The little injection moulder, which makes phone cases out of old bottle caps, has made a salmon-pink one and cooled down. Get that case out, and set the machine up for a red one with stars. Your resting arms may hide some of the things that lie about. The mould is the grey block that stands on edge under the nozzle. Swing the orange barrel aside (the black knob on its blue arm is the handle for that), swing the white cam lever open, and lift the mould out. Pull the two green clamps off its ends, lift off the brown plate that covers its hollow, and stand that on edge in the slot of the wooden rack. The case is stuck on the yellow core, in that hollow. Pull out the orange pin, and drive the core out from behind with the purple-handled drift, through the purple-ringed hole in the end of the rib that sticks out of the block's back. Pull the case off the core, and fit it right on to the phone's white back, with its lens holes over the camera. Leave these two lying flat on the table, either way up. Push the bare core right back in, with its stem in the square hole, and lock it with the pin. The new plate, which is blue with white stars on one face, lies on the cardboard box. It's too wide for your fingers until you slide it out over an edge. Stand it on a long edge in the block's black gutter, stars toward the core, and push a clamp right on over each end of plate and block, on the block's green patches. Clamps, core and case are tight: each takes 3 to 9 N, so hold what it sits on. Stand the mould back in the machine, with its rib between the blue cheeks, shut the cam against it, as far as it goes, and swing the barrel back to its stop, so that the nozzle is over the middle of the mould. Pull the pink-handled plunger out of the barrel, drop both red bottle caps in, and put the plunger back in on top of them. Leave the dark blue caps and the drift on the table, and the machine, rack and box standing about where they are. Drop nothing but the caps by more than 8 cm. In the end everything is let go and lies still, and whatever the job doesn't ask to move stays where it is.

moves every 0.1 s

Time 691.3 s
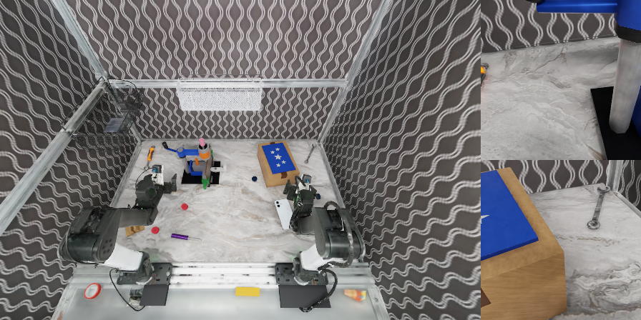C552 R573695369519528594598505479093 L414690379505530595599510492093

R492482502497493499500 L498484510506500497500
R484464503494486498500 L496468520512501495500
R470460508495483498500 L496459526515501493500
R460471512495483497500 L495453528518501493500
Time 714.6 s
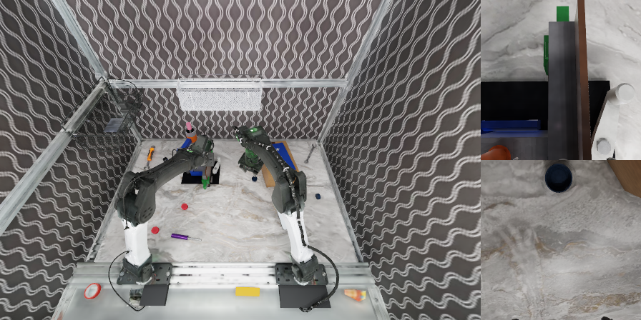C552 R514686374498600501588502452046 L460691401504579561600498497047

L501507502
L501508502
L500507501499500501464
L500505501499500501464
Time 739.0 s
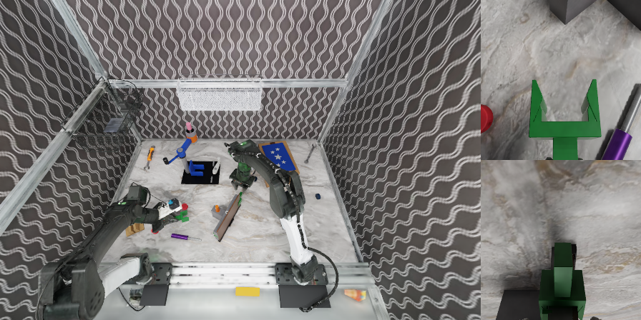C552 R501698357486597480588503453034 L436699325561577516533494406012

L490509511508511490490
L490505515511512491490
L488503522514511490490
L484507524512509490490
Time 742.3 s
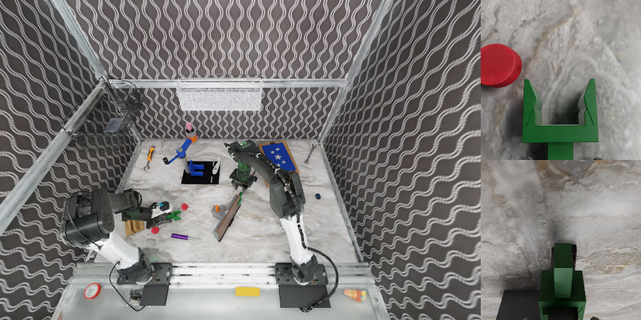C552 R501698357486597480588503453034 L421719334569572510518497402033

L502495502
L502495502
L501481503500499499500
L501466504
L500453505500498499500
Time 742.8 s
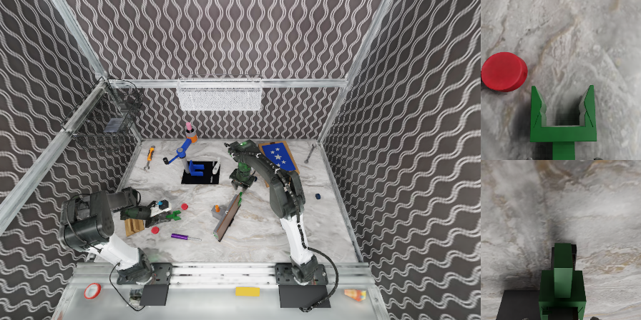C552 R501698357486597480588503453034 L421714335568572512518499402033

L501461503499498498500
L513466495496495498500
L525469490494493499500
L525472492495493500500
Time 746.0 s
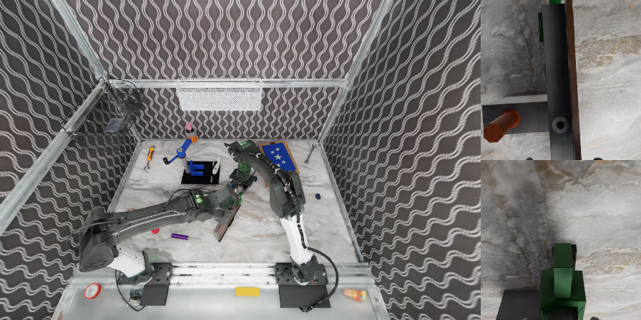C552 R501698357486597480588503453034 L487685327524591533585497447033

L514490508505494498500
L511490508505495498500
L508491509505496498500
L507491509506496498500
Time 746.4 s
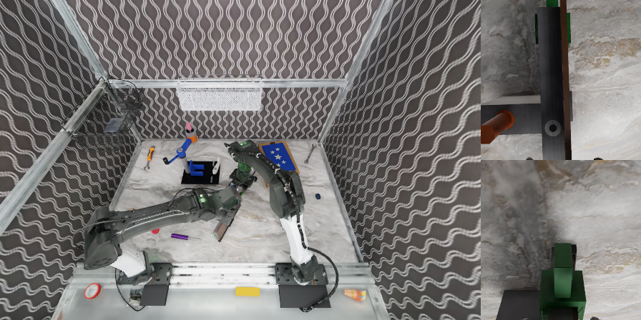C552 R501698357486597480588503453034 L489685327522592533586498449033

L507490509506497497500
L507490509506497497500
L508490509506497497500
L508491508505498497500
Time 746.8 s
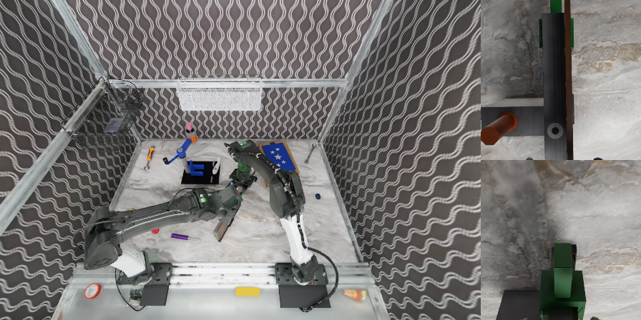C552 R501698357486597480588503453034 L489684328522591535587499451033

L507494506504498497500
L504497504
L502499502
hold
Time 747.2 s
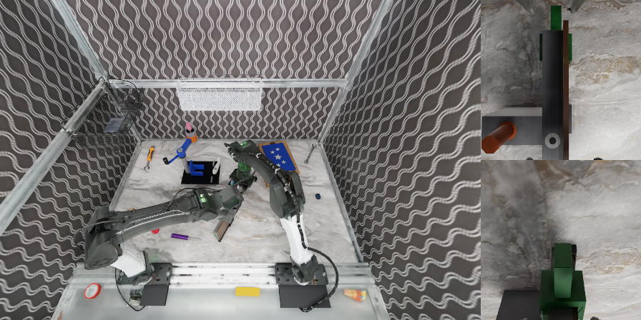C552 R501698357486597480588503453034 L490683329523589539588498452033

hold
hold
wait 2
R500511500 L498512503
R501523501 L497522506499499500500
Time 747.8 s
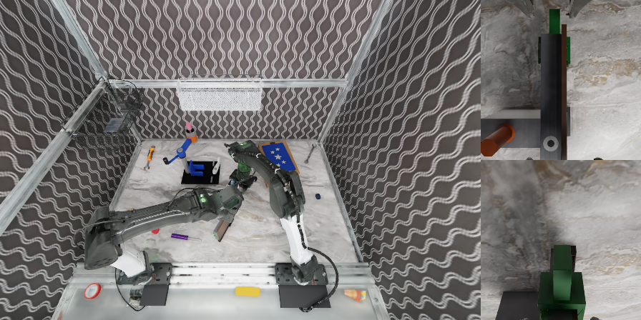C552 R502700357486597479588502453034 L491683330524589540588497452033

R500526502 L499525504
R498522506 L501522500499501501500
R496520507 L501518500
R498523505 L499519500
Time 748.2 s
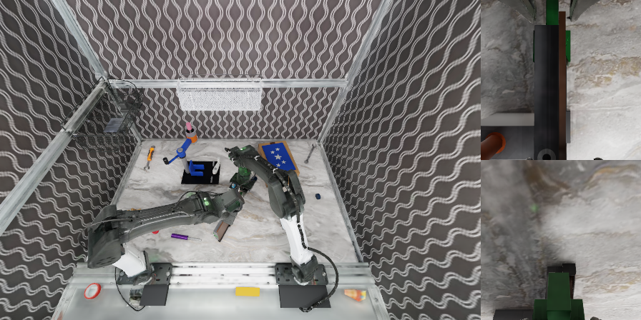C552 R502706357486597479588502453034 L491689330524589539588498452033

R499519503 L497516500
R499512504 L498511500
R498506505 L499505500
R499506503 L498505500
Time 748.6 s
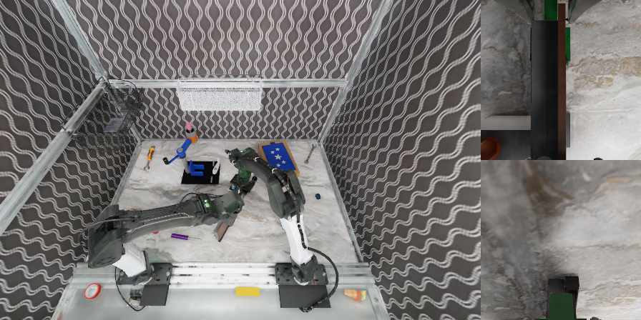C552 R501709357485597481588504453034 L492691330524588540588497452033

R500505501 L497505499
R501505500 L496506499
R501504499498501499473 L496505499499501502467
R501503499498501499473 L498503499499501501467
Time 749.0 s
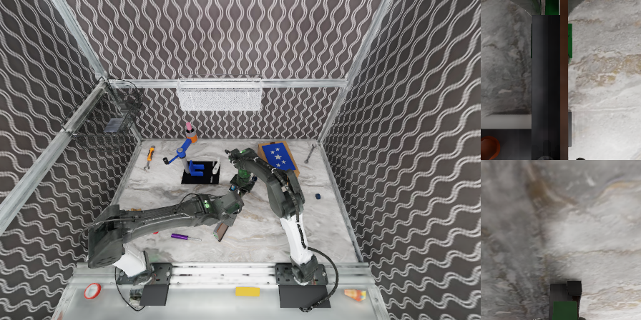C552 R501710357485597480588504453016 L491692330524589540588498452009

R501501500499501499487 L499501499499501501486
L499502499
hold
hold
L494509495496501503497
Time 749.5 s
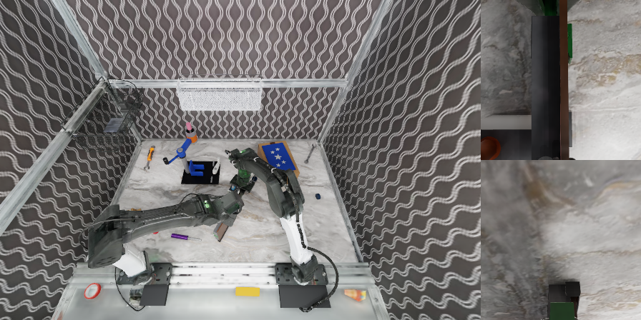C552 R501710357486597480588503452012 L491692330524589540588498452004

L489516490494501507497
R503500509503500499490 L487518486492502508497
R506501518507501498490 L485519482491503509497
R509500526510501498490 L483521479490503510497
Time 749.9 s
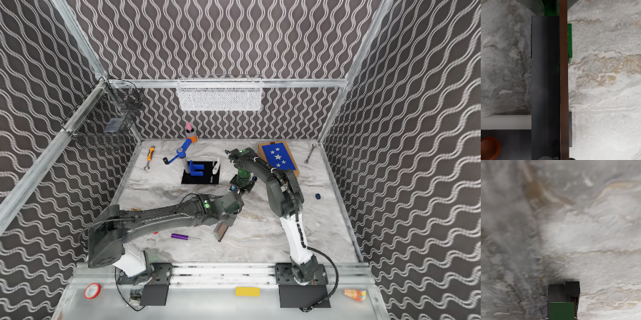C552 R501710357486597479588503452012 L491692330524589540588498452004

R512500533513502497490 L481523476488503511497
R515500538514502496490 L479524474487504513497
R517500543516502496490 L476526472487504514497
R517500540514501496490 L478524477488503512497
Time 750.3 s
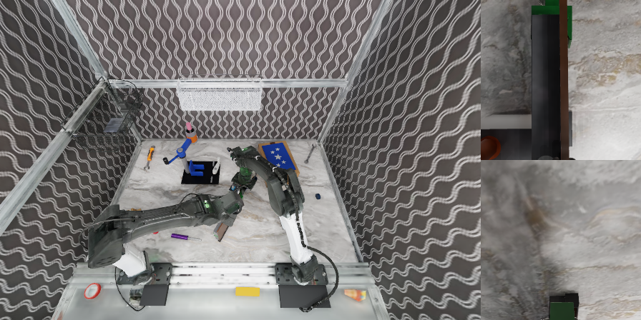C552 R504710361487597482587503451012 L491692330524589540588498452004

R512501532510499498490 L479523481489502511497
R505499518503497500490 L481521484490502510497
R501496510500496502490 L484519486492502509497
R501493505498496502490 L488515488493501507497
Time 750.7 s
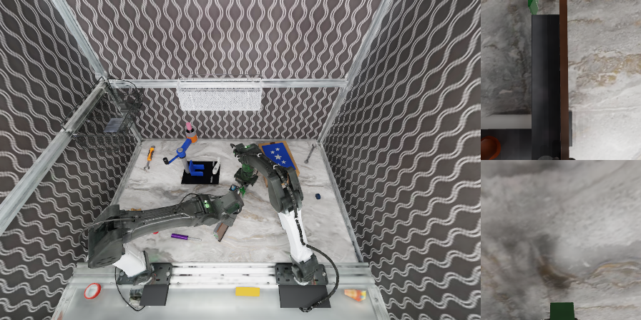C552 R507712370489599488586504449012 L491692330524589540588498452004

R502492501496496502490 L490512490495501506497
R501492499496496503490 L492510492496501505497
R500493497496496503490 L494508494496501504497
R499493495496497503490 L495506496497501503497
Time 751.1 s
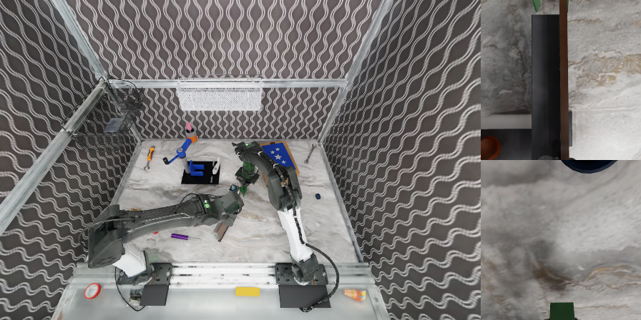C552 R508712370488598484587502450012 L491692330524589540588498452004

R498493497497497503490 L496505497498500502497
R498493498497497503490 L498503498499500501497
R499493498497497503490 L499501500
R499493498498497503490
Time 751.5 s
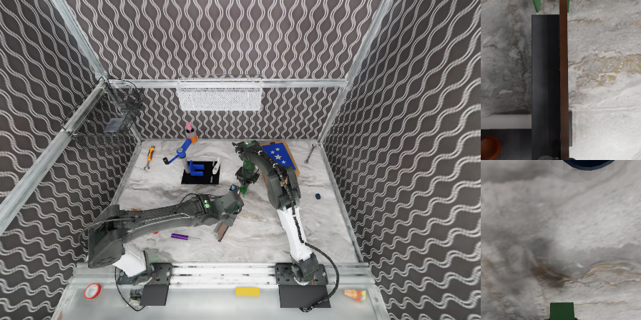C552 R508712370488597481587501451011 L491692330524589540588498452004

R499493498499498503490
R498493498500498502490
R498493499500498502490
R498494499500498502490
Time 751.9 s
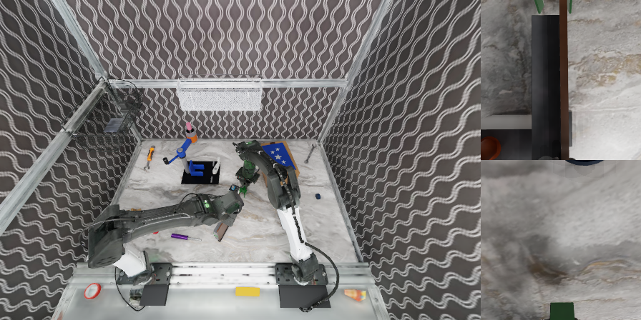C552 R509712369487597479587501451011 L491692330524589539588498452004

R498494500
R499496500 L499501498
R499497500 L499501498
R500498501 L499501498
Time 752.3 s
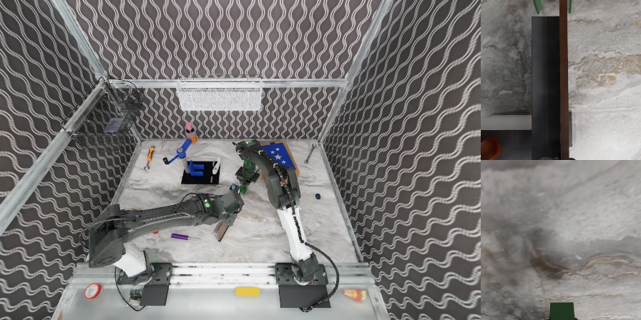C552 R508711369486597479588502452011 L491692330524589539588498452004

R500498501 L499501499
R500498501 L499501499
L499501499
L499501499
L499501499
L499501499
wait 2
R501484499501504500490
R501469498500507500490
R502455498500510500490
R502457497500509500490
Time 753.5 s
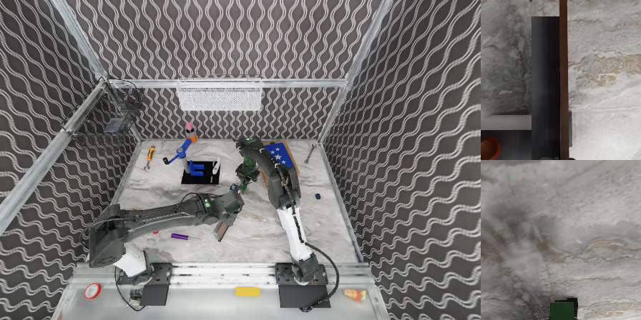C552 R508704370485597480586503449011 L491692330523589539588498452004

R504455493501512500490
R506455490502514501490
R504460491502514501490
R507466491501517501490 L496493500500499501497
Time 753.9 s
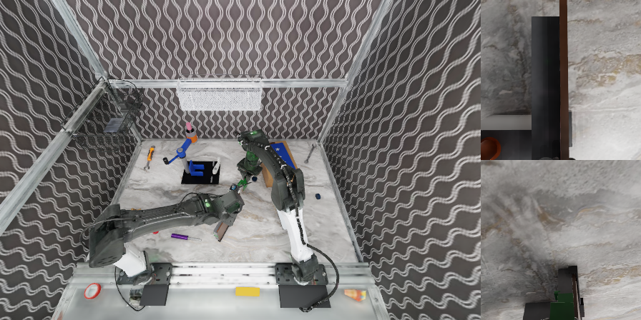C552 R509692369482597484580505440011 L491692330523589539588498452004

R510476489498521499490 L493485501500499502497
R514491484497525499490 L499475496499499503497
R518503480497527499490 L505465493499498503497
R516507482499526499490 L509454495502497500497
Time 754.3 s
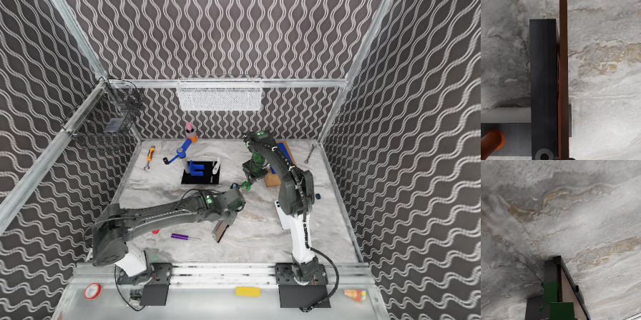C552 R514689363482597483568500426011 L490689328519592535588501452004

R510506492503523501490 L511447498505496497497
R506506498505521501490 L510443501506495495497
R503506500504516501490 L507453505507495495497
R505506499504516501490 L506454504507494496497
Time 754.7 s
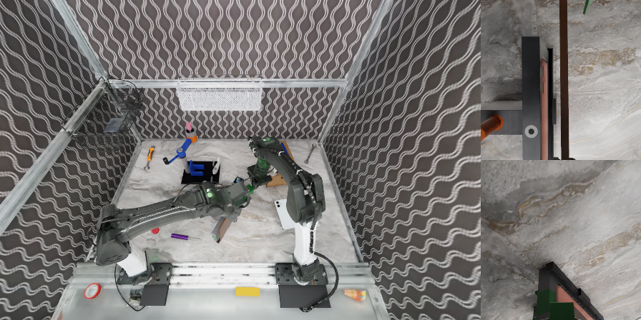C552 R518691358480597487552499415011 L494676326520592534588499452004

R506507498504517501490 L506453501506492498497
R509508494503518501490 L510446500507491497497
R507504497503515501490 L507452501507492496497
R507509497503517501490 L499453500507490497497
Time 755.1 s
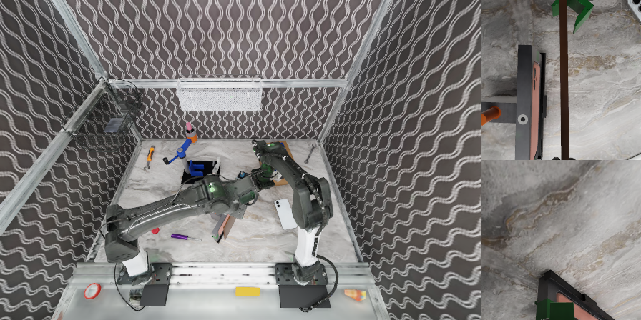C552 R522693356478597491538500408011 L498664324519592535590498457004

R508515496503520501490 L493453499506489499497
R508516494502518500490 L495456501507489498497
R505524499503519500490 L488463501507489498497
R502533504504518501490 L479472503507488498497
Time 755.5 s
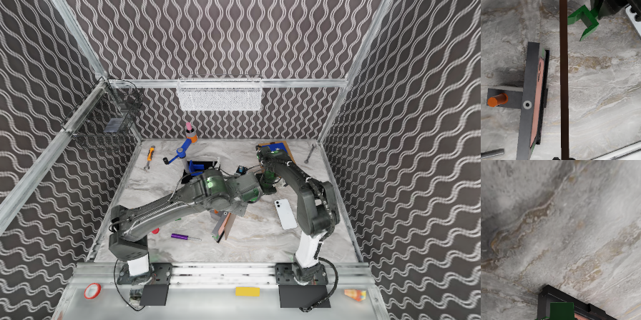C552 R525699352478597494523499403011 L497654322516592536593499463004

R502540503504518500490 L478475504507488498497
R501539506504516500490 L471481506507488496497
R499535510506513501490 L463484508508487494497
R498532512506511501490 L457487509509487494497
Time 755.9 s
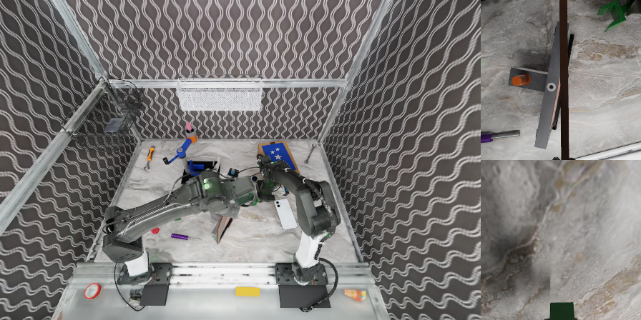C552 R525710350477597497510500401011 L488657320507593535596504471004

R499529509504508500490 L456486511510488492497
R500526507503505500490 L459488514511488490497
R501526504501504499490 L459493514511488491497
R502523501500503499490 L472491514511490491497
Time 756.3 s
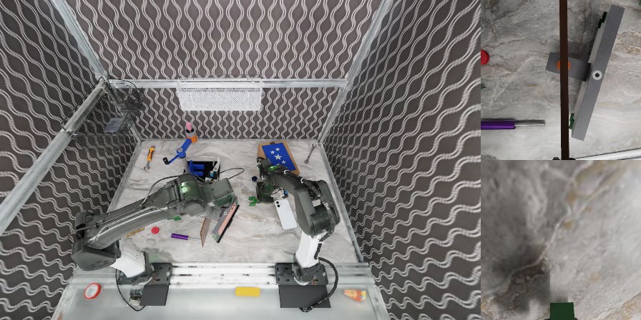C552 R525715352476597501506503400011 L473659320503593536598504480004

R502519500499502498490 L473492515511490491497
R502515499 L471494515511490492497
R502513499 L462498514511489493497
R502513498499502498490 L470493513511491493497
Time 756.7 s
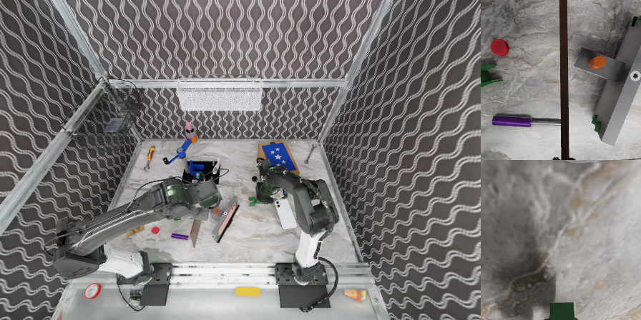C552 R525716352476597502506503400011 L462663321501593536599504488004

R503513498498502498490 L470493513511491493497
R503511497498502498490 L469496514511491493497
R502507498 L461501513510490494497
R501503500 L470496512510492495497
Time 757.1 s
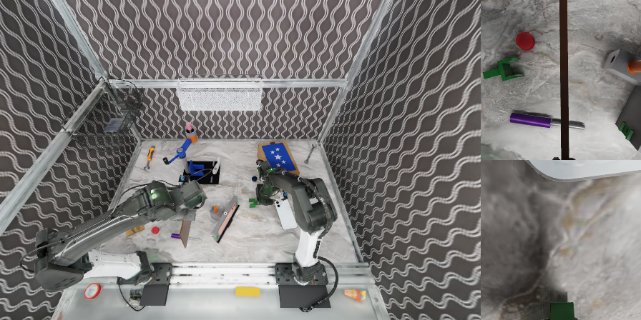C552 R525719352477597500504501400011 L451667321498593537600503497004

R501500500501500500524 L472496512510493495497
R500500500500500500524 L471499512510493495497
R500500499500500500519 L461504511509492496497
L471499510509494496497
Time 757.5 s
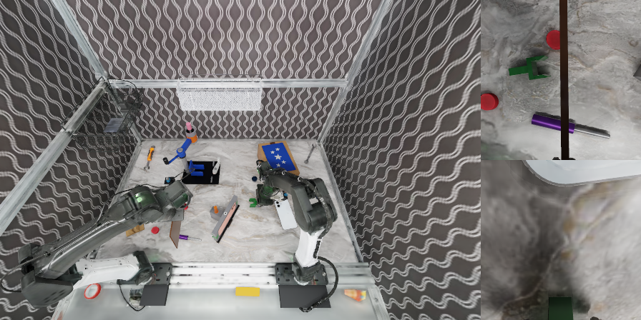C552 R525719352477597501504502400034 L439670322495592538600503506004

R499484499500498500500 L473497511509496496497
R497469498501497500500 L472498512509496496497
R495455499502496501500 L463501512509494497497
R495454502503497502500 L472497511509496497497
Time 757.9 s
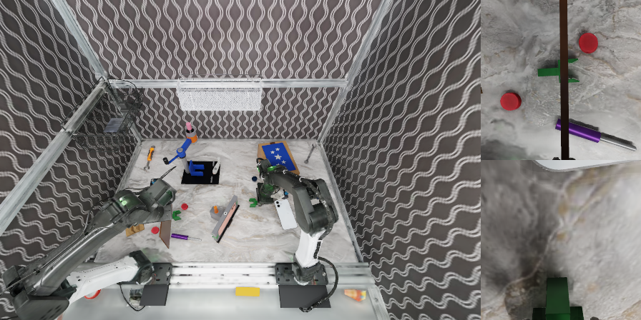C552 R525714352478597500504501400034 L427673323493592538599502515004

R491455499502494502500 L473495512509497498497
R487461493499492502500 L471496514509497498497
R483462489498489502500 L462497515509496499497
R486468490498491502500 L472494514510499499497
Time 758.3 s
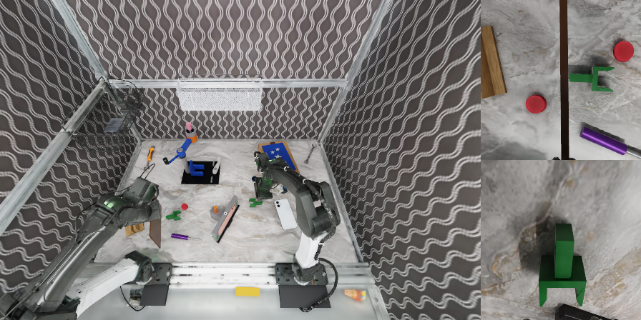C552 R523705352477597500508501400034 L417675323490593536597501523004

R483467489498489503500 L473492516510500500497
R478465488498487504500 L470491518510500500497
R472461488499484505500 L461491519510497501497
R476469488499486505500 L470490518511500502497
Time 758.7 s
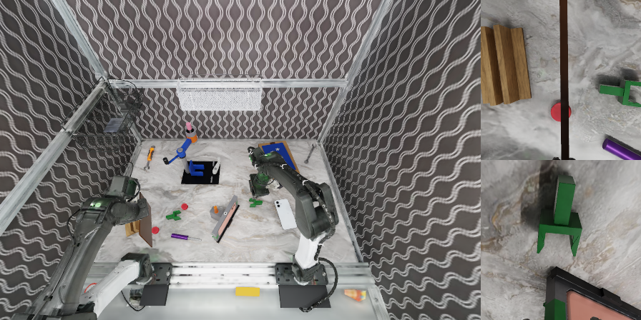C552 R516695351476597497520502402034 L404677324489593535594499533004

R478476486497486504500 L471488519511502502497
R478481485496485504500 L467487521511502503497
R473479487496483504500 L457486522511498504497
R476483489497485504500 L465485522511501505497
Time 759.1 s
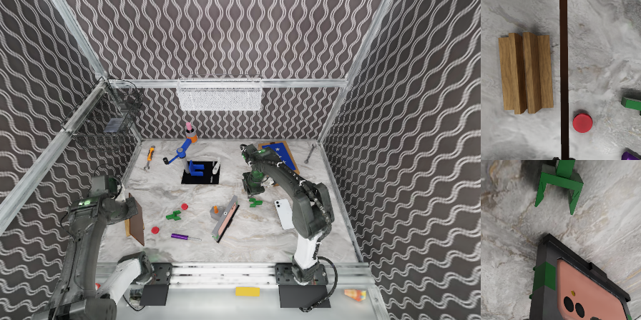C552 R509690349475596493532502405034 L394678325489594533592498538004

R476485487496485504500 L465484523512501506497
R475486486496484504500 L460482524513500507497
R471485486496482505500 L453481524513497507497
R464484484496479506500 L461492523512499508497
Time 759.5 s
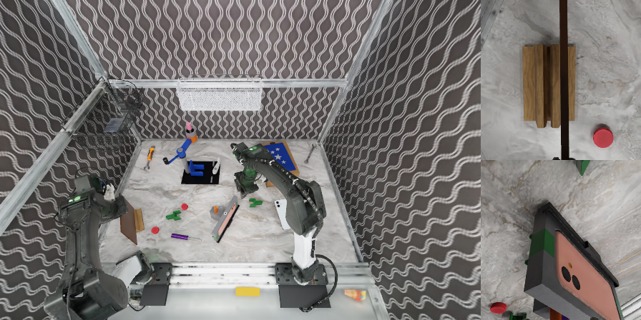C552 R501687347474596488545501411034 L383680327489594532590496543004

R460484482495476506500 L473502521512501509497
R459491482495476506500 L484501519512503509497
R463497482495477506500 L488496515510502508497
R471501482495480505500 L489491513509501507497
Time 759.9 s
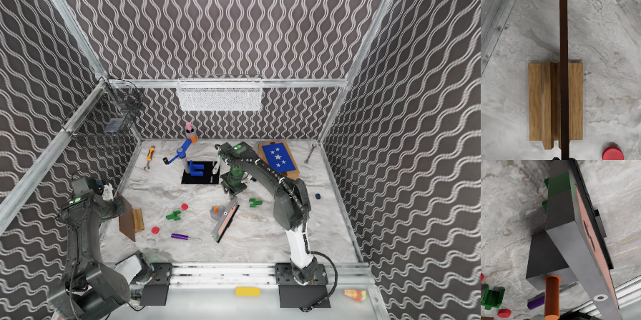C552 R488686344474594480563501423034 L381683329487593535591496542004

R477501485496484505500 L490490510508500506497
R480500488497487505500 L490490510508500506497
R483500490497489505500 L490490510507500506497
R485499492498490504500 L491490509507500506497
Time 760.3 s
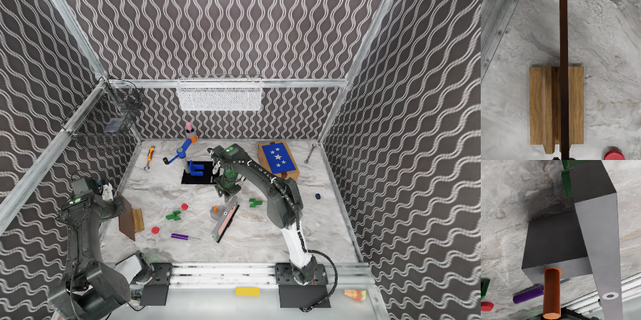C552 R483688342475594476571501430034 L380683330487592537591496541004

R486499493498491504500 L492490508506500505497
R487499492498492504500 L494492506505500504497
R487499492497493504500 L496495504503499503497
R487499492497493504500 L498497502
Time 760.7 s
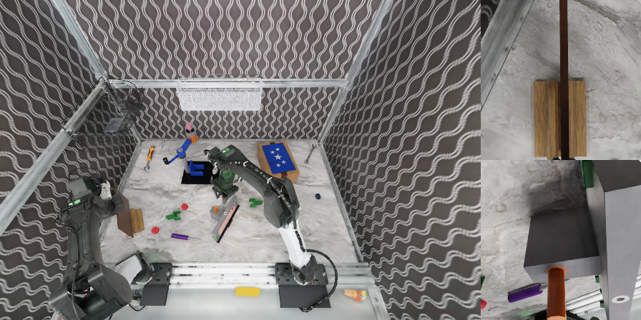C552 R481689341475593474575501434034 L378681332484589542591497541004

R489498493498494503500
R491497493498495503500
R494495494498496503500
R495494495498496503500
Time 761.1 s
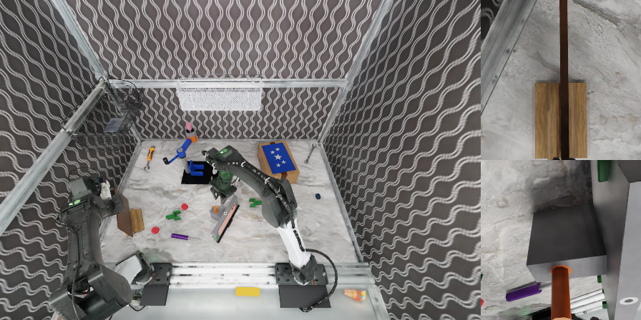C552 R479690341476593473577502436034 L378680332483589542591498541004

R495495495498497503500
R495495495498497503500
R496496495498498502500
R497497496
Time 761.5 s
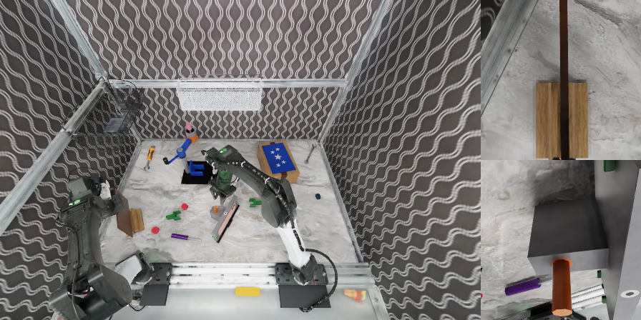C552 R478689340474593472578502437034 L378680332482589542591498542004

R499499497
hold
hold
hold
R497504495501501501500 L499507500
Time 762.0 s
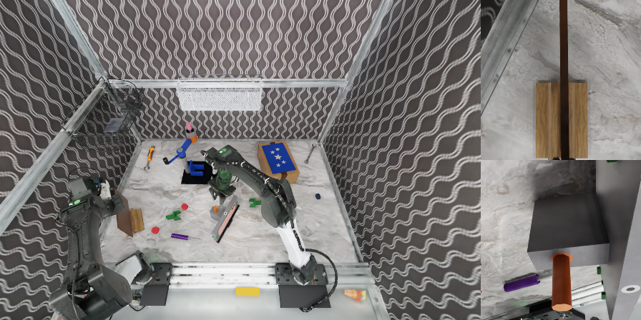C552 R477689340474592471578503438034 L378680332482589542591498542004

R493507490502502502500 L498513500
R491515489501501501500 L498512500
R489514492502501502500 L499506502
R489509497503502504500 L498500503
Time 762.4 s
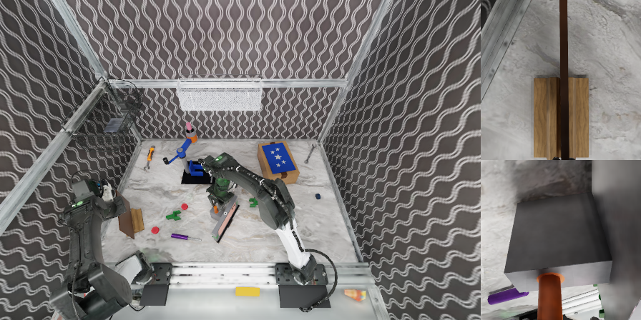C552 R476697335477592467580499440034 L378684332483590541591498542004

R492511497503502503500 L498499503
R494504499503503503500 L498500502
R495497502503503503500 L498500502
R495491503503503503500 L499507502
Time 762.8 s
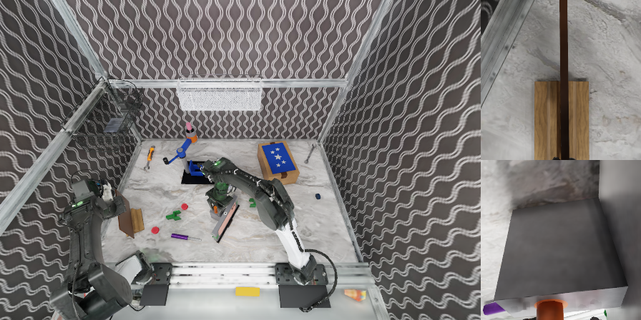C552 R475701334477592467580498440034 L378684332483589542591498542004

R497490503503503503500 L499512502
R498490503503502503500 L500514502500501501497
R498490503503502503500 L500511503
R499491502502502502500 L500508503
